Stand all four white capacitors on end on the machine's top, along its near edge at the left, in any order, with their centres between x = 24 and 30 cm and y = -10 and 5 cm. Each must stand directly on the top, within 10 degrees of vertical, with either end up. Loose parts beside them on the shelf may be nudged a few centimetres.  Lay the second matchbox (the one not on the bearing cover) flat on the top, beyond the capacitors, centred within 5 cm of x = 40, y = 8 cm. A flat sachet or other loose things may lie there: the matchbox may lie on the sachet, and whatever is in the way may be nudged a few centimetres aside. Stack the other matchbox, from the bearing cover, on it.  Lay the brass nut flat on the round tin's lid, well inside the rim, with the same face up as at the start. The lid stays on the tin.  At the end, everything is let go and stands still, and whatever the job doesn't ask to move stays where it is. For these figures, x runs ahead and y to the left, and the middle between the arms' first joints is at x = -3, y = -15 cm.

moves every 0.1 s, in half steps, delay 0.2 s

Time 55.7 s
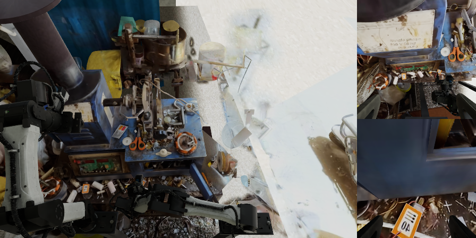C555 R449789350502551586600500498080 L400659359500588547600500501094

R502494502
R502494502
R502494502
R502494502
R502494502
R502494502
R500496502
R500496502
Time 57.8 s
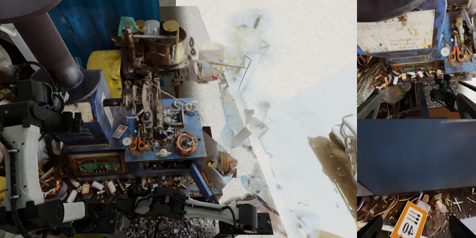C555 R447796350501549587600501498080 L400659359500588547600500501094

R505514514499498494500
R505516516
R503518516
R501514514
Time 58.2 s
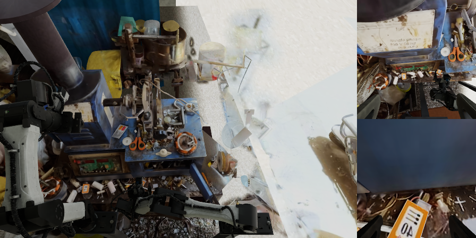C555 R447799351502549587600500498080 L400659359500588547600500501094

R503508512
R503504512
R503502512
R503502512
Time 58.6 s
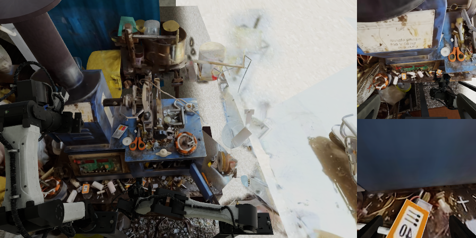C555 R447800351501549587600500498080 L400659359500588547600500501094

R501502512
R503502512
R503502512
R503502512
R503502512
R503502512
R501502510
R501504508
R500504504
R498504502
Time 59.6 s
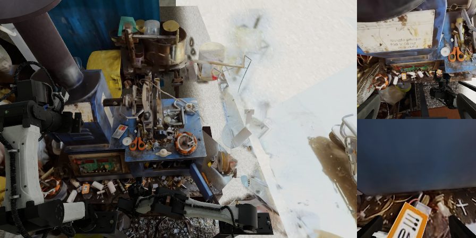C555 R448800352502548588600499498080 L400659359500588547600500501094

R498504500
R498504500
R498504500
R498504500
R498504500
R498504500
R498504500
R498504498
R498504498498500500495
R498504500498500500495
R498504500498500502492
R500504498498500500492
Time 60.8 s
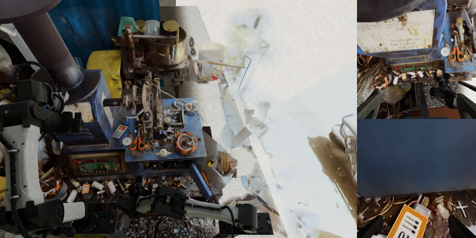C555 R447799353502548588600499498075 L400659359500588547600500501094

R498506496498500500492
R499506494498500500492
R499504494498500500492
R501504494498500500492
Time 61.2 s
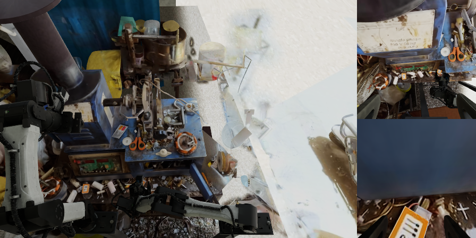C555 R447800353502548588600499498065 L400659359500588547600500501094

R501504494496500500492
R501504494498500500492
R501504494498500500492
R501504494496500500492
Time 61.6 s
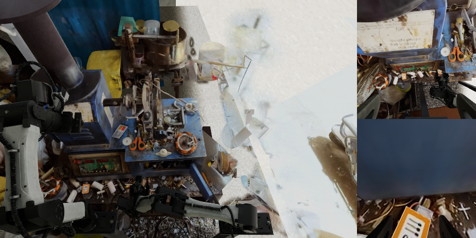C555 R447800353502548588600499498052 L400659359500588547600500501094

R501504494496500500492
R501504494498500500492
R501504494498500500492
R501504494498500500492
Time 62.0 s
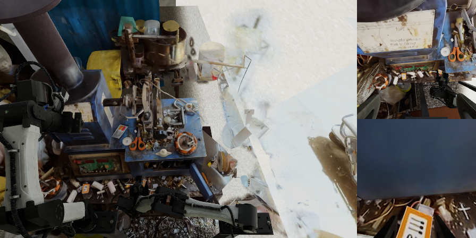C555 R447800353502548588600499498040 L400659359500588547600500501094

R501504494498500500492
R501504494496500500492
R501504494498500500492
R501504494498500500492
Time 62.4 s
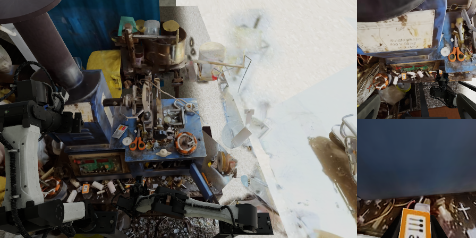C555 R447800353502548588600499498033 L400659359500588547600500501094

R501504494498500500495
R501504494498500500506
R501504494
R501504494
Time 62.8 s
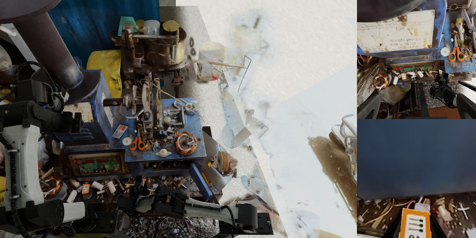C555 R447800353503548588600498498032 L400659359500588547600500501094

R501504494
R501504494
R501504494
R501504494
R501504494
R501504494
R500504496
R500504496
R500504498
hold
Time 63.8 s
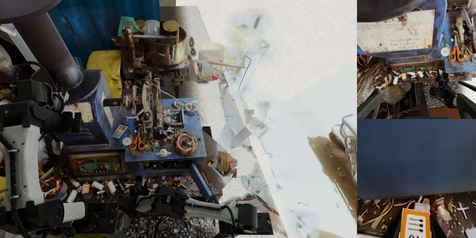C555 R448800353503548588600498498032 L400659359500588547600500501094

hold
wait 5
R487466487506496505500
R474428478511494509500
R477402462515492507500
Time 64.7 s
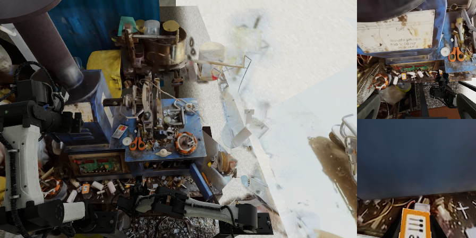C555 R448800353503548588600499497032 L400659359500588547600500501094

R470376453517488508500
R487378471515490513500
R507390491511494517500
R527402514506496519500
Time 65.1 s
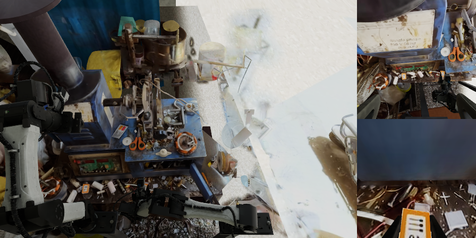C555 R453795345501548588600492503032 L400659359500588547600500501094

R536412525502498520500
R514420525502498522500
R492388523500496526500
R478354518498492528500
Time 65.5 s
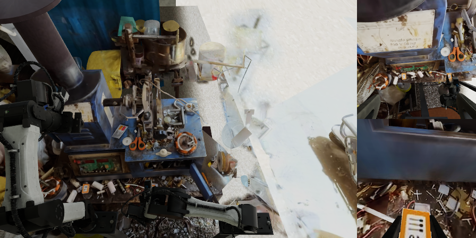C555 R466790345501549587599490504032 L400659359500588547600500501094

R471362513500492524500
R456346516500492522500
R457346512499490514500
R471332505497488508500
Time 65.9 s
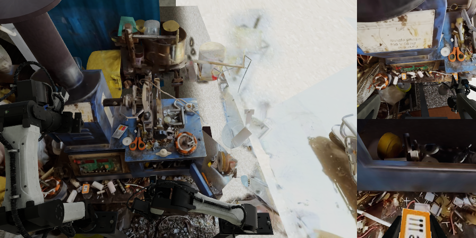C555 R466776346496552585600497507032 L400659359500588547600500501094

R469318507497488508500
R475360508499490506500
R476364504500490504500
R478364498500488500500
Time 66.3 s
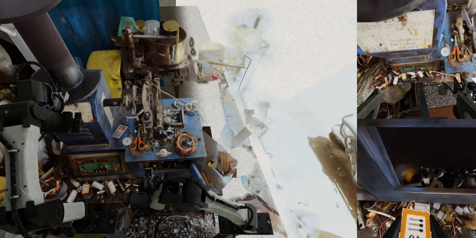C555 R461754346488553584599503512032 L400659359500588547600500501094

R470342493504488498500
R470360495506490503500
R460348494510492505500
R455354514510492505500
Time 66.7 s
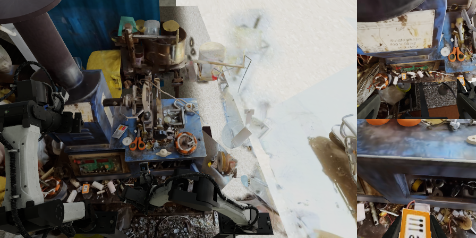C555 R458739346486555583599502516032 L400659359500588547600500501094

R447342535508494505500
R457364534507496507500
R463404551506496503500
R476448564504498496500
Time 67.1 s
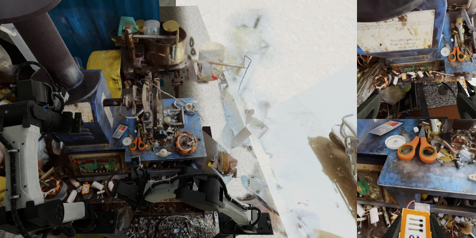C555 R450727348483553583598502518032 L400659359500588547600500501094

R469474578505498490500
R460484587505498494500
R460494585505494494500
R468490571502494496500
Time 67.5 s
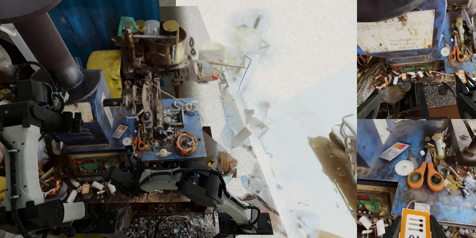C555 R445722359485553584599501517032 L400659359500588547600500501094

R465478573504494500500
R461472579506494505500
R468472565506494505500
R479482572504494500500
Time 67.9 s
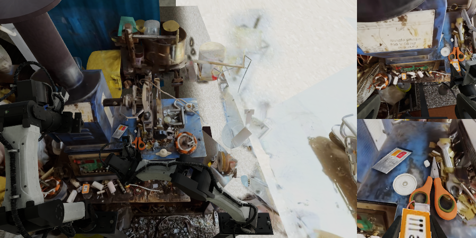C555 R440724372485554583598499518032 L400659359500588547600500501094

R483488577
R482486563
R487486561504496500500
R485484555
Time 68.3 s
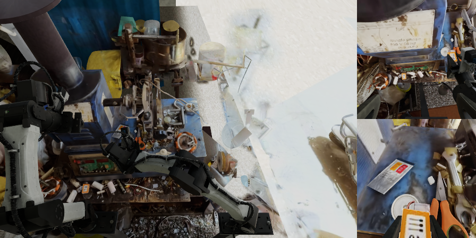C555 R439726381486554583598499518032 L400659359500588547600500501094

R479480550
R487480537
R489480535
R489480533504498500500
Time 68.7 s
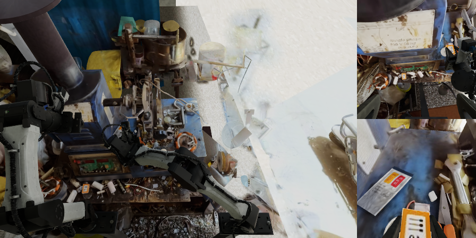C555 R438727388486554583598498518032 L400659359500588547600500501094

R487478533
R491478531
R496480528
R491478529
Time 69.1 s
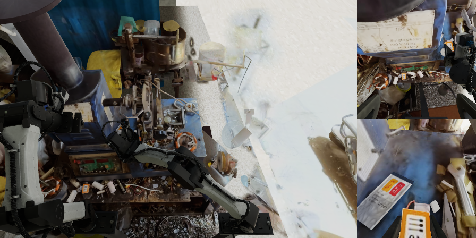C555 R437728391486555582598498518032 L400659359500588547600500501094

R491478529504498502500
R490476527506496503500
R494476522506496503500
R495476516506498503500
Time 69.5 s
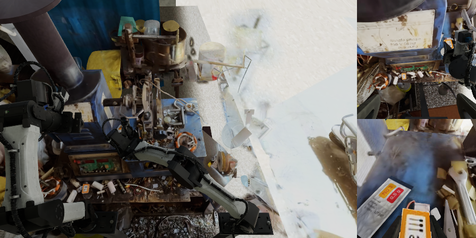C555 R436728394486555582598497518032 L400659359500588547600500501094

R493476513506498505500
R493474513506498505500
R493474513506498505500
R493474513506498505500
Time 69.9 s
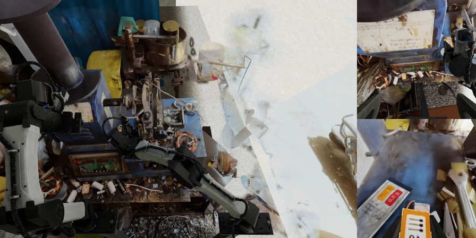C555 R436728394486556582598497519032 L400659359500588547600500501094

R493472513506498505500
R493472513506498505500
R493474513506498505500
R493474513508498505500
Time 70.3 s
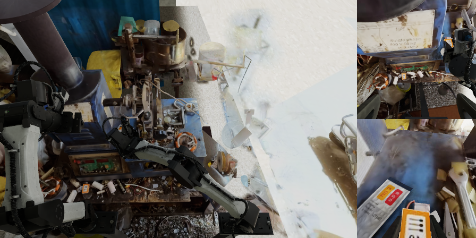C555 R436728394486556582598496519032 L400659359500588547600500501094

R493474513508498505500
R493474513508498505500
R493474513507498507500
R493474513507498507500
R493474513507498507500
R493474513507498507500
R493474513507498507500
R493476513505500507500
R495478510506500505500
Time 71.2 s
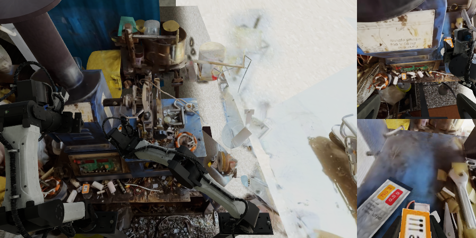C555 R436728395486555582598496520032 L400659359500588547600500501094

R495482506
R494480503504500504500
R494482503504500504500
R494482503504500504500
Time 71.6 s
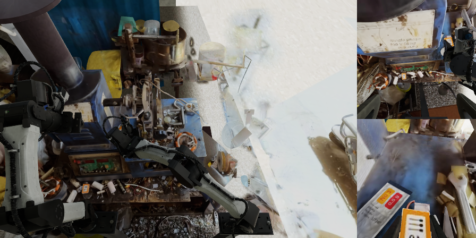C555 R436727396486555582598496520032 L400659359500588547600500501094

R494482503504500504500
R494482503504500504500
R494482503503500506500
R494482503503500506500
R494482503
R496484502
R498486502
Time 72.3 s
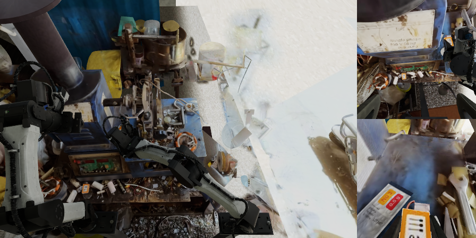C555 R436727396485554583598497520032 L400659359500588547600500501094

R498486502
R498486502
R498486502
R498488502
R498488502
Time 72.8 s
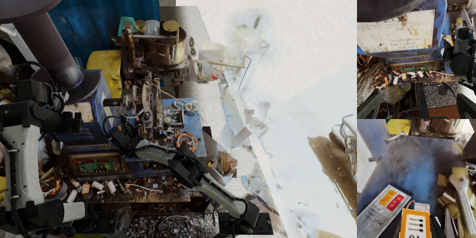C555 R435727396485554583598498520032 L400659359500588547600500501094

R498488502
R498486502
R498486502
R498488502
R498488502
R498488502
R498488502
R498488502
R498488502
R498488500
R498488500
R498488500
R500488502
R500488502
R500488500
R500490500
R500490500
R500490500
R500490500
R497494506498500500500
R497500510494500499500
R497502514492500499500
R499518514490500495500
R505542507489500491500
R508556499487500489500
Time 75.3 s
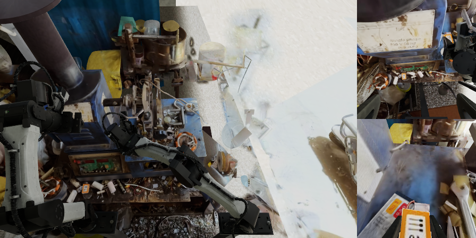C555 R433721399482553583598502520032 L400659359500588547600500501094

R511558493489500489500
R507548495491500491500
R505534494494500495500
R504530496494502495500
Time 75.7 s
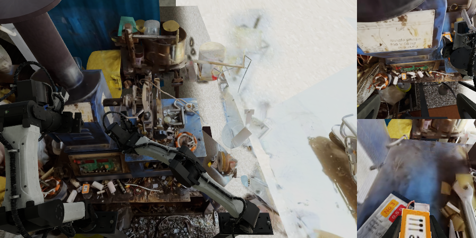C555 R434726399484556581598499520032 L400659359500588547600500501094

R506526497494502495500
R506526497494502495500
R506524497494502495500
R506524497494502495500
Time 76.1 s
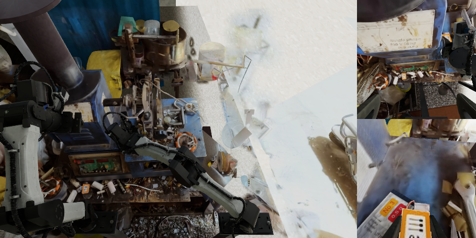C555 R434727399484556581598499520032 L400659359500588547600500501094

R504524496496502496500
R504524496
R506524497
R506524497
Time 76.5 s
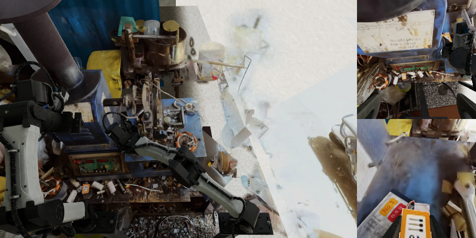C555 R434727399484556581598499520032 L400659359500588547600500501094

R506524497
R506524497
R504524496
R506524497
R504522496
R504518496
R504518496
R504516496
R504516496
R504516496
R504516496
R504516496
R504516496
R504514498
R502508498
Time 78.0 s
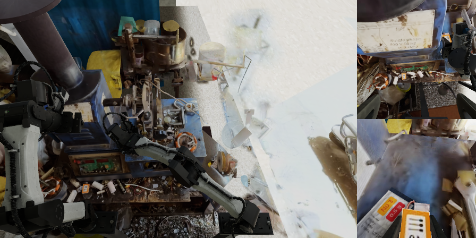C555 R434729399484557581598498520032 L400659359500588547600500501094

hold
hold
R502502500498502502514
R502502498498502502513
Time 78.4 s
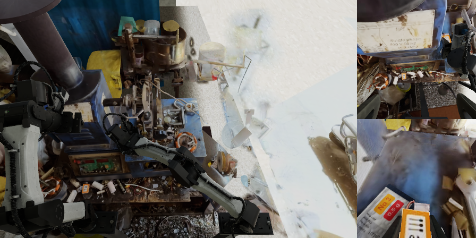C555 R434730399485557580598497520032 L400659359500588547600500501094

R500502498498502502508
R500502500
hold
hold
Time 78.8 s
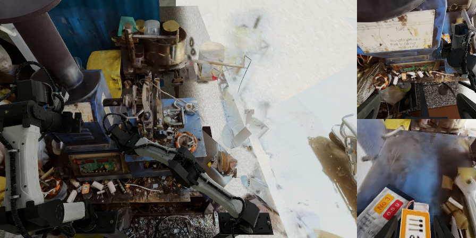C555 R435730399485558580598498520044 L400659359500588547600500501094

hold
hold
hold
hold
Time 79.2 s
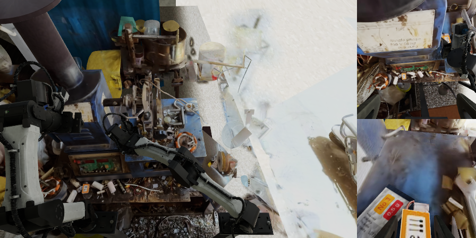C555 R435730399485558580598498519044 L400659359500588547600500501094

hold
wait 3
R498472502504498504500 L494508499506502499500
R494440503505498509500 L488516499512504499500
R494432503507500509500 L488516499514506497500
